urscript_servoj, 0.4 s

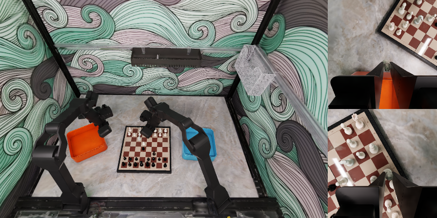R joints 35 131 107 -47 -8 -24, 408 10 51, 17 29 -94, 86 -50 0, 10. L joints -1 104 81 -57 17 56, 374 246 113, 17 -29 -94, -86 -52 1, 10. Camera -140 -52 867, 65 -2 -76, 0 -100 2
servoj([0.6100, 2.2908, 1.8601, -0.8268, -0.1420, -0.4126]) # right
rq_move(225) # right
servoj([-0.0230, 1.8175, 1.4208, -0.9927, 0.2937, 0.9773]) # left
rq_move(227) # left

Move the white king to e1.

servoj([0.6468, 2.2920, 1.9770, -0.9235, -0.1017, -0.2593]) # right
rq_move(247) # right
rq_move(248) # left
